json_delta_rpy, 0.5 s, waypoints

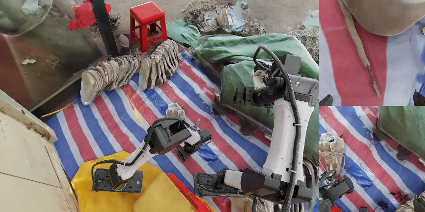R 268 -281 476, 47 -2 -88, -4 -100 1, 92. L 187 -103 37, -1 1 -100, 69 -72 -1, 92. Camera -109 38 1011, 53 3 -85, 4 -100 0

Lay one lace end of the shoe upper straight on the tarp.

{"left": {"position": {"x": -0.1, "y": -4.6, "z": -3.5}, "rotation": {"roll": 0.2, "pitch": 0.0, "yaw": 0.4}, "grip": 0.39}}
